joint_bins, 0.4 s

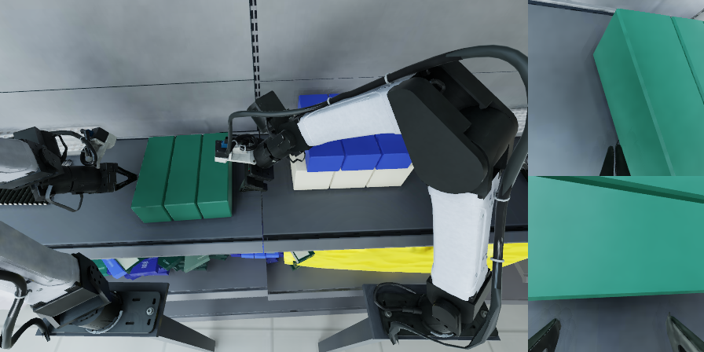R joints 43 119 75 -14 -20 -49, 322 66 39, 14 60 -79, 97 6 22, 91. L joints 29 91 36 -17 44 27, 299 346 44, 54 -48 -69, -23 -87 43, 0. Camera -83 2 571, 59 1 -80, 1 -100 -1

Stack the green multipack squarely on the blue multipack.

128 131 130 127 128 128 255 124 129 126 130 127 122 0
